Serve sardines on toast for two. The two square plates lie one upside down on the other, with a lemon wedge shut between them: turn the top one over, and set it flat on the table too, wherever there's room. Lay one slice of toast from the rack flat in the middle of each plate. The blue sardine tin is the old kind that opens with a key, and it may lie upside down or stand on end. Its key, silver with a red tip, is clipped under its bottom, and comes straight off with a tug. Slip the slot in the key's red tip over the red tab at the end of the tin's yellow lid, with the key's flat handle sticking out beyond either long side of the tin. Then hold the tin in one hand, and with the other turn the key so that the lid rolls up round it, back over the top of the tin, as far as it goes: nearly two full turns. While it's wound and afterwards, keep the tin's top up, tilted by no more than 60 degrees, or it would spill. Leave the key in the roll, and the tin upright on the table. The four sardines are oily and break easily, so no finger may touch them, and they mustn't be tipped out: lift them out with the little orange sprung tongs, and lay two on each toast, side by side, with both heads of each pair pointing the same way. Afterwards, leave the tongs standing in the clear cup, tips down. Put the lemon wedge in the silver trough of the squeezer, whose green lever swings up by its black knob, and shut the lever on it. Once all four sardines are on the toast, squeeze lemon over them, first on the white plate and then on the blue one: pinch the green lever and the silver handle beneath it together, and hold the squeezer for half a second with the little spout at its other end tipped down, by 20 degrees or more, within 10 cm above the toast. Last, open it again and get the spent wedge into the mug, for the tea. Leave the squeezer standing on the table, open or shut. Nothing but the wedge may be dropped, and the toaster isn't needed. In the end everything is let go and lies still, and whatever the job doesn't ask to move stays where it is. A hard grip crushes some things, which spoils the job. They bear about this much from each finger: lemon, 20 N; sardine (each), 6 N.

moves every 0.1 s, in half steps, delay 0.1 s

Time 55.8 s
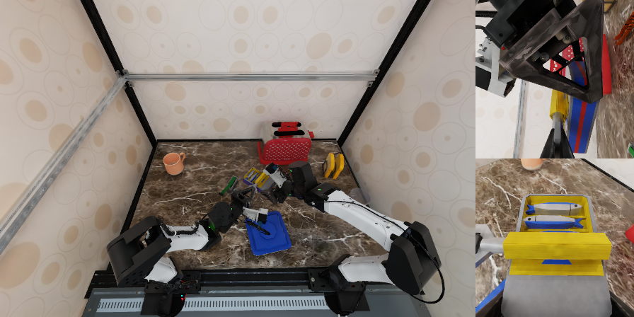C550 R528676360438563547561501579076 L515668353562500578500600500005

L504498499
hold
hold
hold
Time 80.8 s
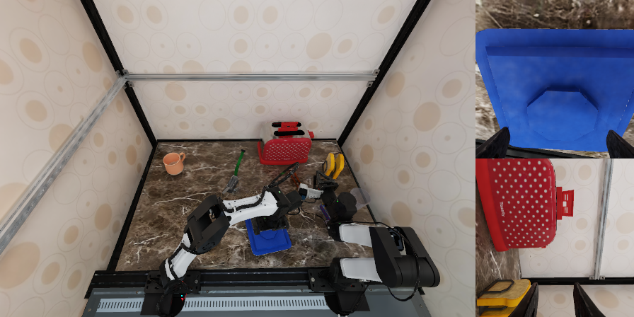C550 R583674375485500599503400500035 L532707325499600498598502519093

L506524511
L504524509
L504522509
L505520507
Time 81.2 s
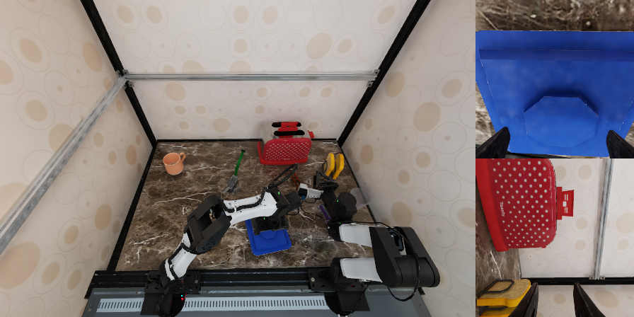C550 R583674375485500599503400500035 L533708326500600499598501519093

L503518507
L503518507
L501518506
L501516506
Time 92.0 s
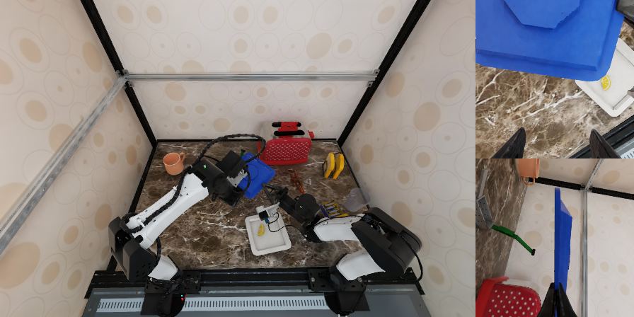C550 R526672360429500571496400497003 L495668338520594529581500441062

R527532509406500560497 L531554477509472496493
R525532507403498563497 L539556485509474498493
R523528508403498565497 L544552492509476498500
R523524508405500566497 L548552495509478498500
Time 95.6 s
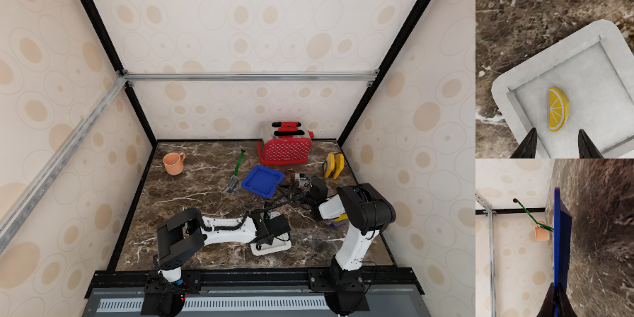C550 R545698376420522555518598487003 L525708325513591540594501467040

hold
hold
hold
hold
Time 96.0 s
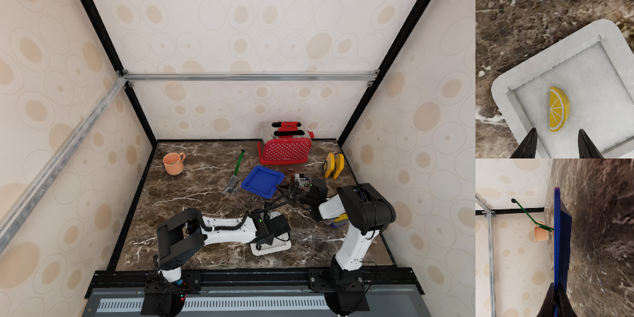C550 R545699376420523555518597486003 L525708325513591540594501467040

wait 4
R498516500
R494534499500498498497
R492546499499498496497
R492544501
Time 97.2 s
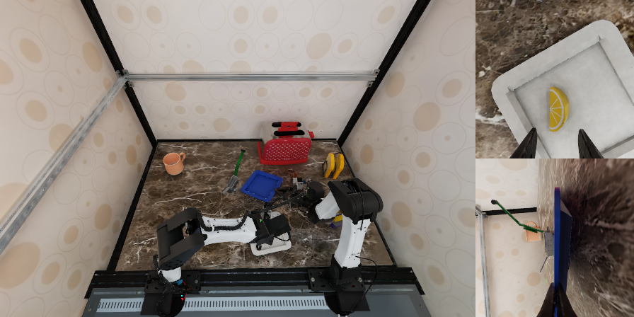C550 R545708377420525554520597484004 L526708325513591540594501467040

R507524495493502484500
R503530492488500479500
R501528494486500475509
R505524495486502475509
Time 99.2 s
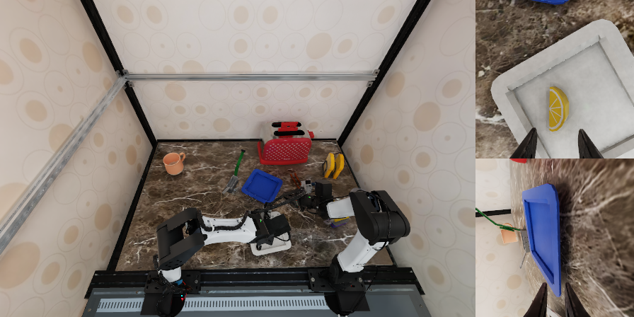C550 R555710370427547550538588472018 L526708325513591540594501467040

R498494502
hold
hold
hold
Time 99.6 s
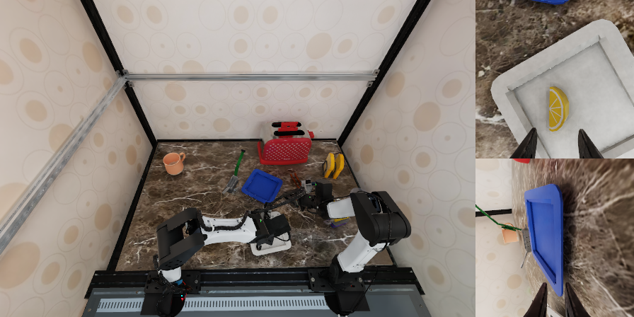C550 R555709370427547550538588473018 L526708325513591540594501467040

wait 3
L503512507
L504522511
L508528514
L507526516
L505522515501498496500
L506520513
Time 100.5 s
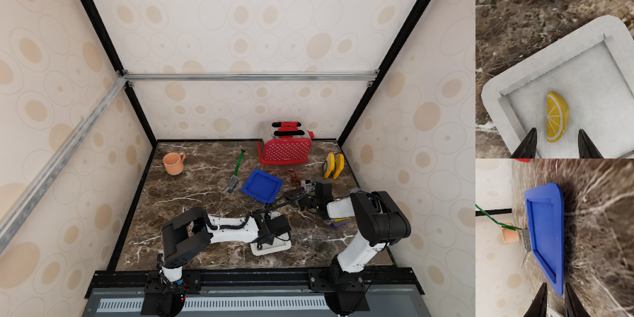C550 R555709370427547550538588473018 L527712326512591539595502468040

L504520513
L500522510
L497520508500500500494
L495518507500502502494
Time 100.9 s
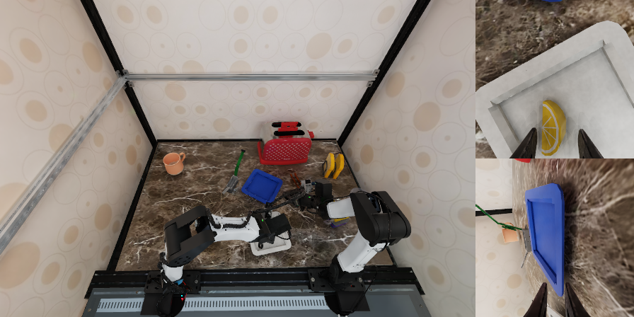C550 R555709370427546550538589473018 L528714328513591540595500468038

L493516505
L491514504
L491512502
L491510502
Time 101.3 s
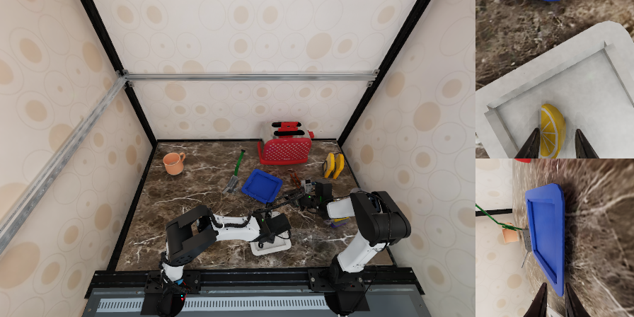C550 R555709370427546550538589473018 L528715328513591540595500468035

L491510502
L491510502
L492510501
L494508499
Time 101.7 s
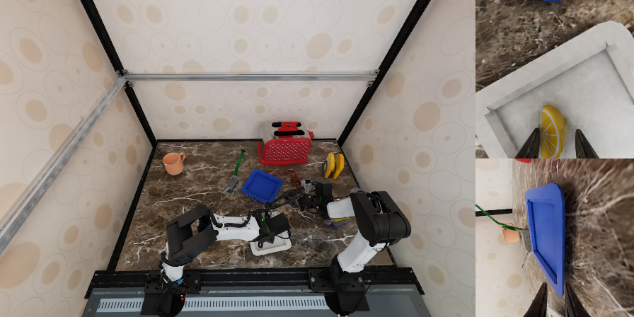C550 R555709370427546550538589473018 L528716328513591540595501468035

L498504500
hold
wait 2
L500500500500498500495
L500500500500498500495
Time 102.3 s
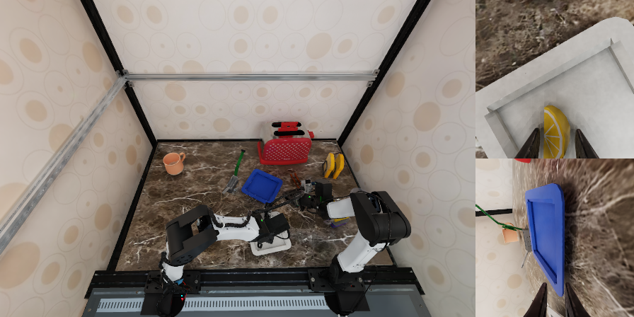C550 R555709370427546550538589473018 L527716328513591539594501467033

L500500500500500500495
hold
hold
hold
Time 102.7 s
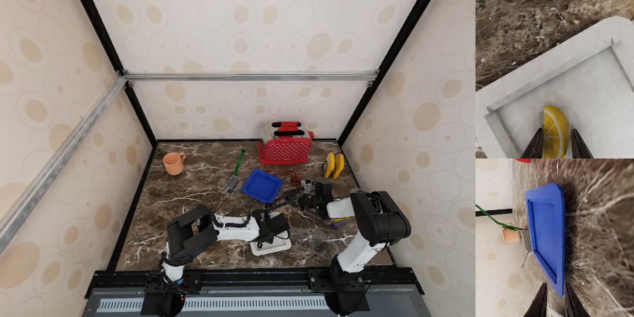C550 R555709370427546550538589473018 L527716328513591539594501467028

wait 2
L500498500500498500495
L500498500500498500495
L500498500500500500495
L500498500500500500495
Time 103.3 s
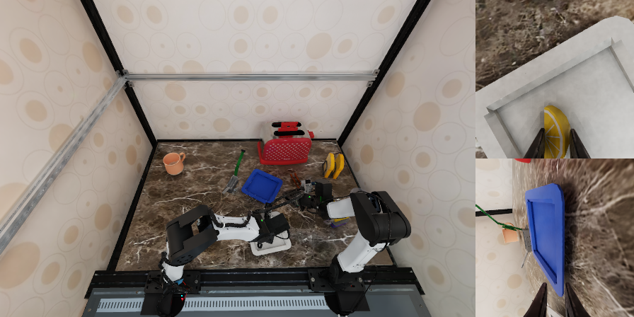C550 R555709370427546551538589473018 L527716328513591539594501467024

L500498500500500500495
L500498500500500500495
L500498500500500500508
hold
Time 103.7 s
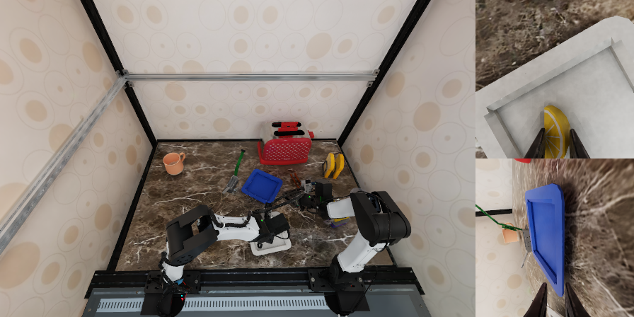C550 R555709370427546551538589473018 L527716328513591539594501467024

hold
hold
R506496487490500498500 L494480499
R513490474482500497500 L491464496499500504500
R550478503482506476500 L478434529500502500500
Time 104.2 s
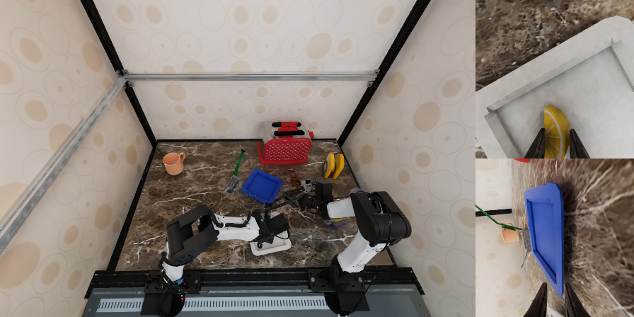C550 R555708369427548549538588471018 L527716328512591539594502467024

R585472538486514455500 L470404562503506492500
R618460564491514437500 L457394604509510485500
R634456559491510427500 L447398624513514484500
R641458538484502422509 L442420630514522488500
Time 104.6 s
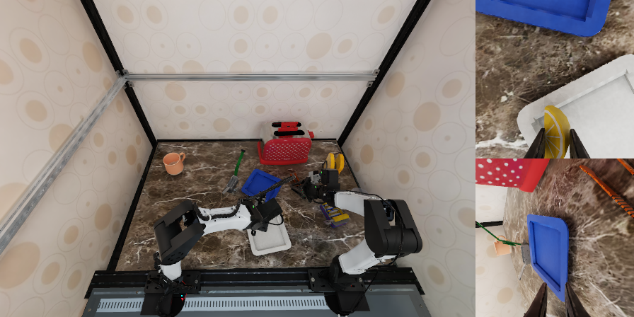C550 R568698380444562555555578468018 L518704342513591540595500470024

R644456524480496419509 L444434630514526490500
R644460524474492420505 L449446635516530489500
R644472524468488421500 L454448642521530488500
R646490527457486423509 L452458648525532486500
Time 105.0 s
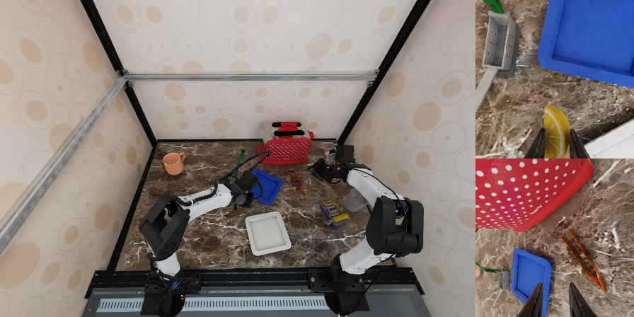C550 R589683392471578556579552469026 L503699363516589542594499466024

R648496525453484424509 L452472650525530488500
R652498536456478427506 L463502625521528494500
R653500544460474430500 L475520601519524497500
R617534530467478449500 L500524555514522499500
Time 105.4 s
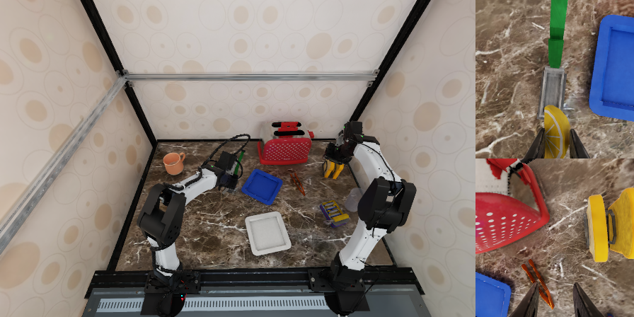C550 R611678406498589546594517471034 L490701383519587546592500462024

R577568514472482466500 L519518530511518498500
R535580486472488485500 L525502519511514496500
R519570487477494492500 L522496514511510494500
R512550488484496497500 L520494512509508496500
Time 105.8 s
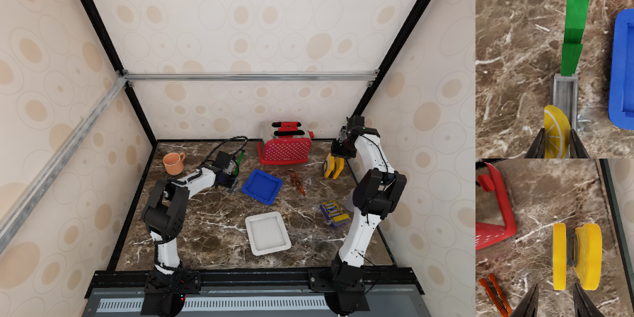C550 R619684409507592539597502477034 L490704386521586547590502457024

R510538488486498497500 L519496510507508495500
R510532488488500500500 L517496507507506495500
R508530489490500500500 L517496507507506495500
R508530491490500500500 L513498504505506497500
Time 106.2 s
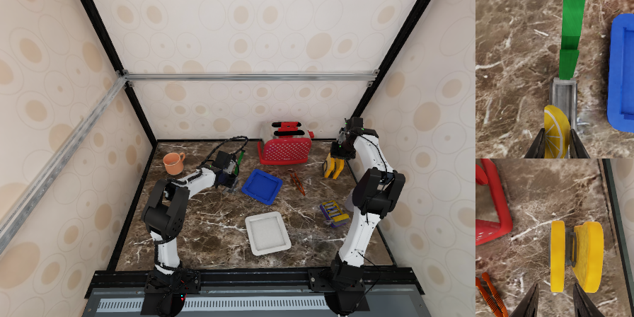C550 R619685409508592538597501477034 L491704387522585548590501456024

R508530491490500500500 L512500502
R508526491490500500500 L508500499
R506518491492502501500 L506502499
R505506493
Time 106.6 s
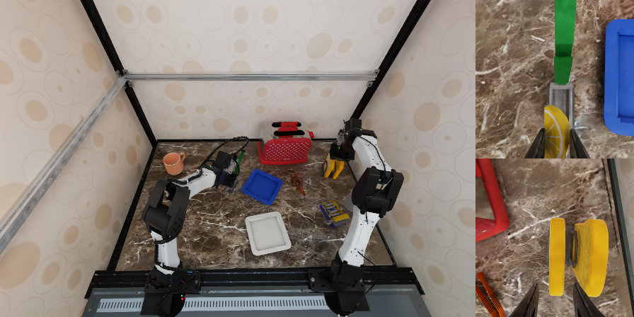C550 R620689408507594534598500478034 L492703387524584549589501454024

R503496496
R502494500
R500492502
R500492502
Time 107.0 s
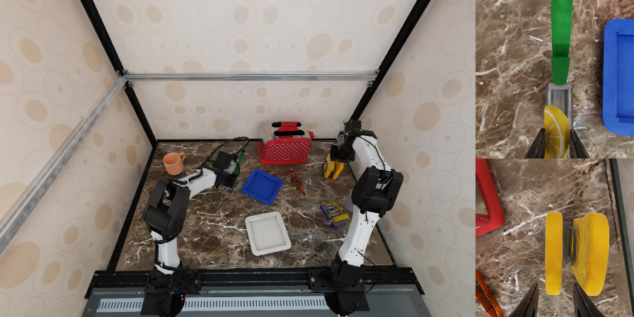C550 R620690407507594532597500477034 L492704387524584549589501454024

R501492504
R501492504
R501492504
R500496502
hold
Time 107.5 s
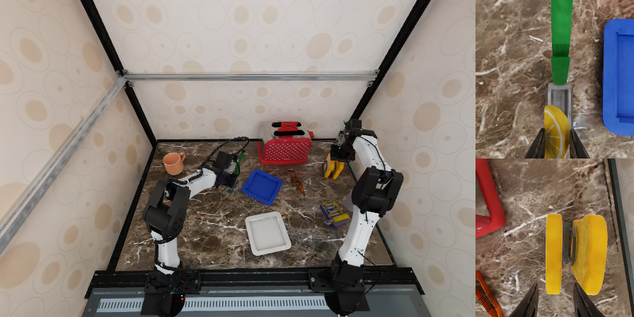C550 R620689407508594533597500477034 L492704387524584549589501454024

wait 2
R499518506 L502508500
R496534511 L506516503
R495544515 L507522505
R494554513 L507520507500498498500
R494552511500502500500 L505514507
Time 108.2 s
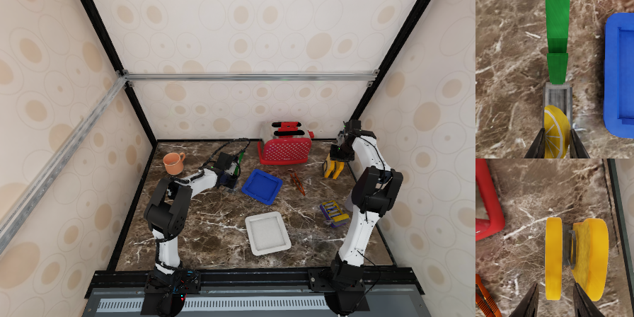C550 R621691409508594534597500477034 L493707387524585547588501453024

R494540509 L504510509
R495526507 L506512509
R494518509 L505516507
R495520505 L505518507
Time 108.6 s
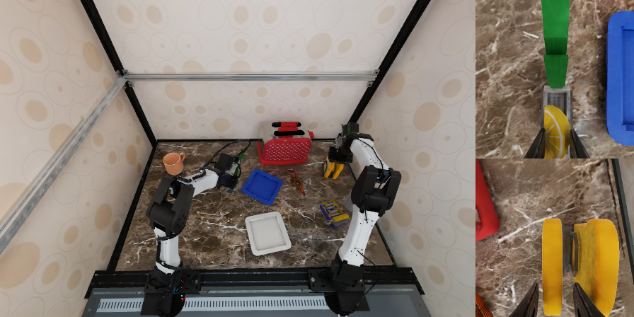C550 R621694410508593535597500476034 L493709388524585547588501453024

R493522503 L505518507
R492524501 L505516505
R492524501 L504512503
R492524501 L502506502
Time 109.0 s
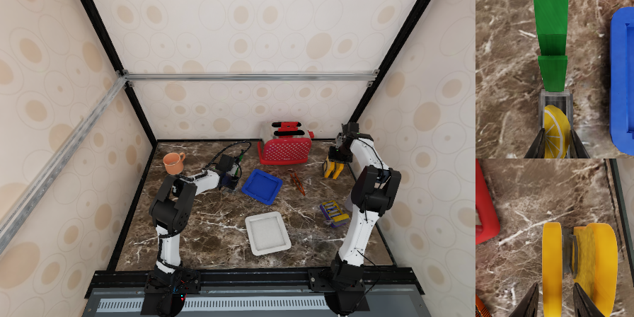C550 R621694410509593535597500476034 L494711389524584548588501453024

R492522501
R492522501 L498504500
R492520499 L498504500
R492514499 L498504500
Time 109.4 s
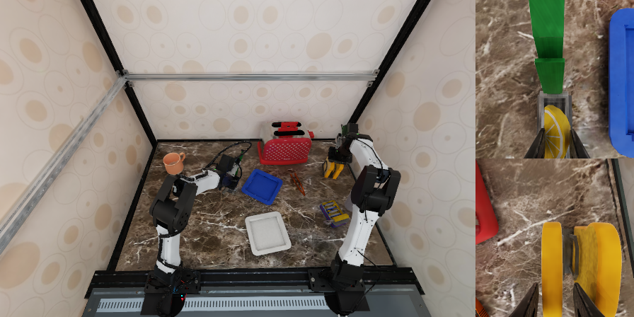C550 R621696410508594534597500476034 L495711389525584548588501453024

R494504501 L498504500
L498504500
hold
hold
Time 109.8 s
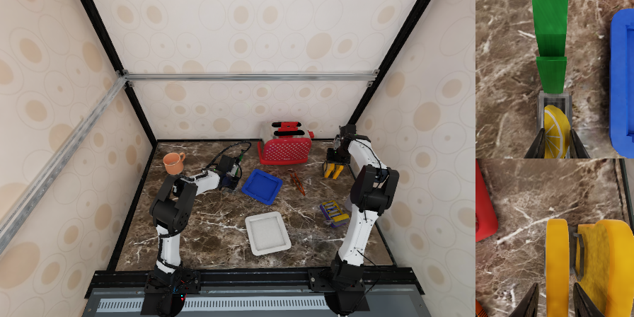C550 R620697410508594534597500476034 L495712389525584548589500454024

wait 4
L498500502
L495500503500498500500
L495498503
L495498503
L495498503
L495500503
L495498503
L495498503
L497500504
hold
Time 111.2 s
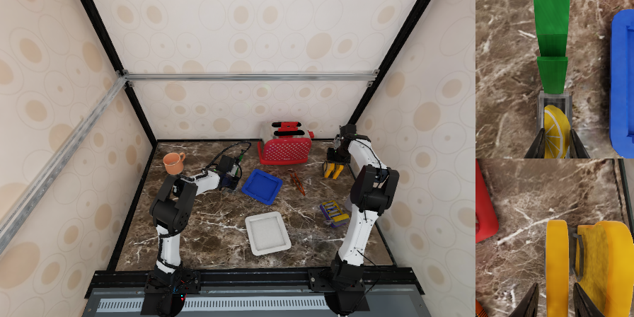C550 R620697410508594534597500476034 L495712389525584548589500454024

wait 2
L500498502500500500514
L500500502500500500512
L500498502500500500507
L500494502
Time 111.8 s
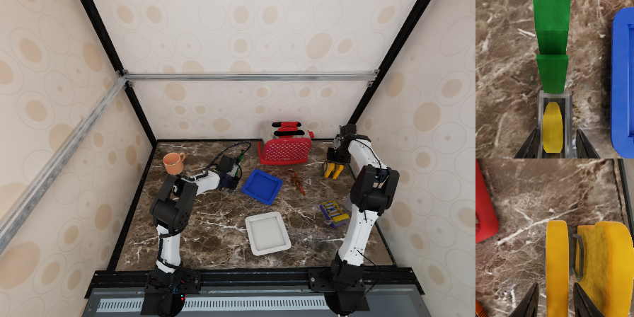C550 R620697410508594534597500476034 L495712389525584548589500454036

L500496502
L500496502
L500496502
L500496502
L500496502
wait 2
